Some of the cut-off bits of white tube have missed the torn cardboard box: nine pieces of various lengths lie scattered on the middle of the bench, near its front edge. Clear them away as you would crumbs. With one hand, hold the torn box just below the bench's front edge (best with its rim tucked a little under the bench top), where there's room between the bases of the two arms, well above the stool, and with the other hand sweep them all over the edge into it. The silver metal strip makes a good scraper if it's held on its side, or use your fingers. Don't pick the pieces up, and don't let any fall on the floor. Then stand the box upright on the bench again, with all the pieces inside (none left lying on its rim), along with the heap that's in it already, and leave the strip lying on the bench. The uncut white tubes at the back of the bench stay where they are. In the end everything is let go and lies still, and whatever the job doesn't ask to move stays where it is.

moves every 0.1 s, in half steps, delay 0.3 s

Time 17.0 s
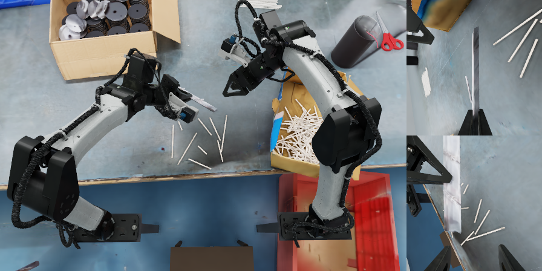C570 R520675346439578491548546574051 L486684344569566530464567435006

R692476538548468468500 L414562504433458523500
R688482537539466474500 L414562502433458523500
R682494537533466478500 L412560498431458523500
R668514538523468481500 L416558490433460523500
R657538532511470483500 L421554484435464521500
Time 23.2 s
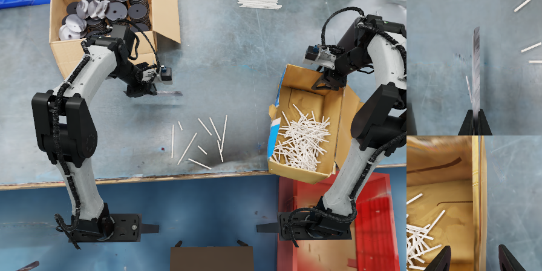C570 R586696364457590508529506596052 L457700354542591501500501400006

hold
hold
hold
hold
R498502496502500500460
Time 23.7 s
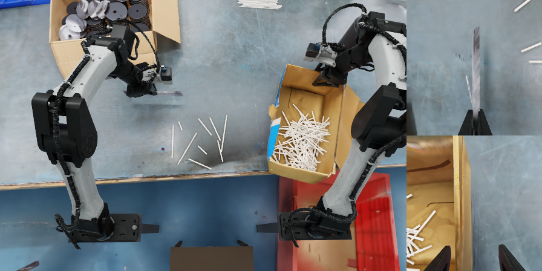C570 R586695366458590511529501596052 L457700354542591501500501400006

R492502494504500498460
R488504491504500498468
R488502497508500496486
R490504502506500496487
R490508502502498498487
R490502503500498498487
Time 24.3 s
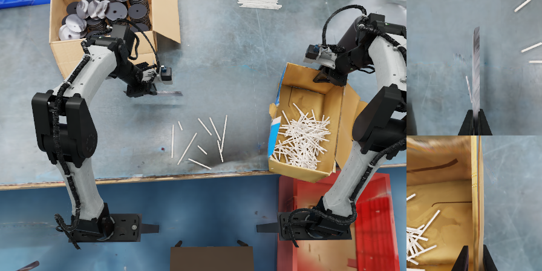C570 R586695364459590513530500595014 L457700354542591501500501400006

R490494502
R490470502
R488444503
R486426499500502500490
R484422491496504504490
R483440481490506503490
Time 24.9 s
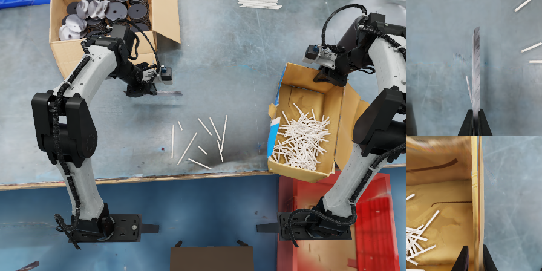C570 R585691365460591515529497596014 L457700354542591501500501400006

R477452471486506505490
R476474465482506507490
R480484463480506509490
R486486469484506507490
R489486475486504507490
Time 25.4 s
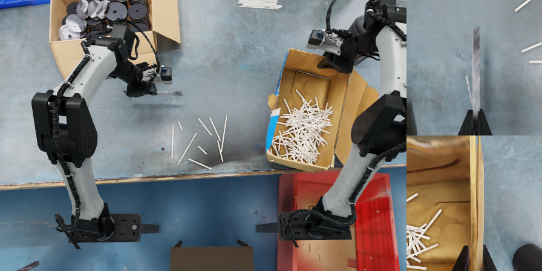C570 R583680367462590520529492595013 L457700354542591501500501400006

R489492475488504507490
R489492477488504507490
R489496477488504507490
R489496477488504507490
R489496479490502505490
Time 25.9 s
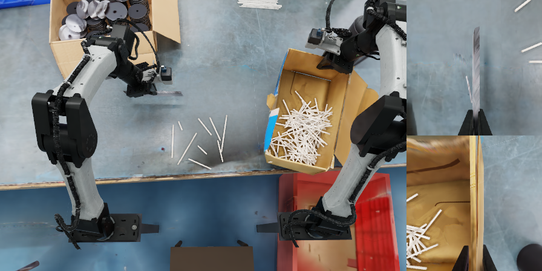C570 R583679366462591518530493595013 L457700354542591501500501400006

R491496484492502506490
R493496490496500504490
R494496496
R494496500
R494498502
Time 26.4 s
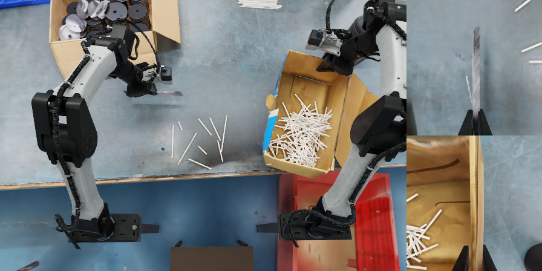C570 R582679363461591514532499595013 L457700354542591501500501400006

R496498502
hold
hold
hold
hold
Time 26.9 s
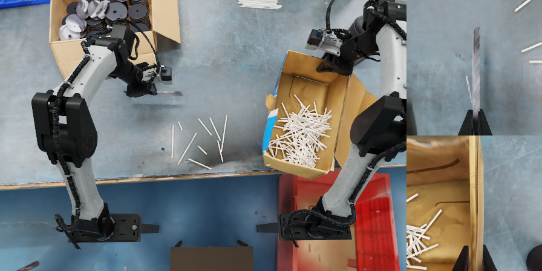C570 R582678363460591514532499595013 L457700354542591501500501400006

R490502502500504500490
R480502503498508500490
R452502504496520502490
R432504507496530502490
R414502500498544500490
R410498502502554498490
R418496494504564496490
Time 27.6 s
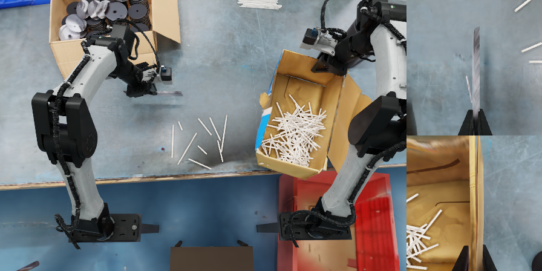C570 R574679362459590512537504593013 L457700354542591501500501400006

R426494494508570496490
R439496487510574497490
R445496483512576497490
R449496471514576497490
R452494464516574497490
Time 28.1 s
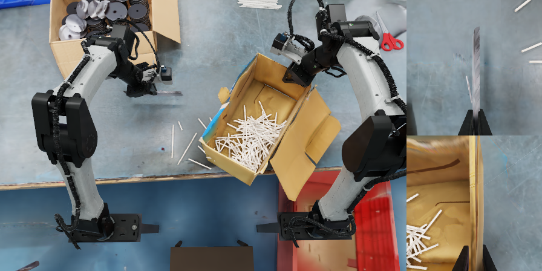C570 R553679352464592517562510578013 L457700354542591501500501400006

R463494444518568499490
R473492433520562499490
R490492423522552499490
R496490422522544501490
R498492420524538501490
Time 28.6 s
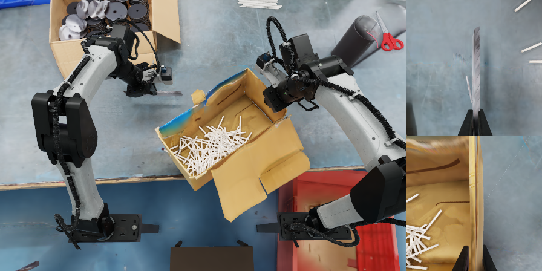C570 R542681332477594524585508551013 L457700354542591501500501400006

R498496418522534501490
R498500410518534501490
R503504406516534499490
R503504404516536499490
R503506404516538499490
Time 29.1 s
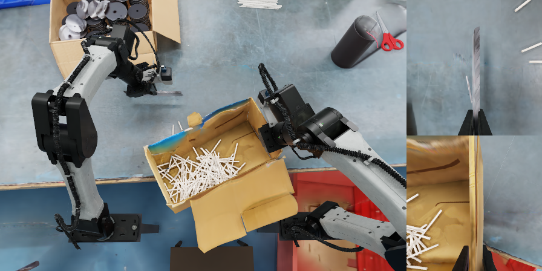C570 R539679305482593531592505539013 L457700354542591501500501400006

R503506404516542501490
R505506408516546501490
R504504414518548503490
R502502424520548505490
R493500442522546507490
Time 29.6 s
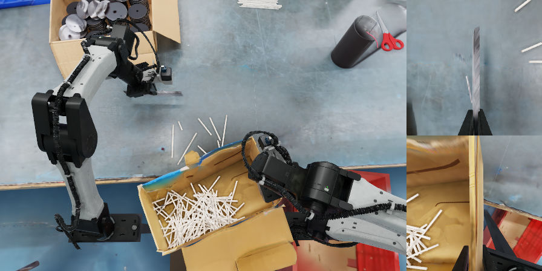C570 R538680276488594530594501534013 L457700354542591501500501400006

R482496455523544511490
R473488475523538517490
R469486486523530521490
R468486502521524521490
R467488510521516519490
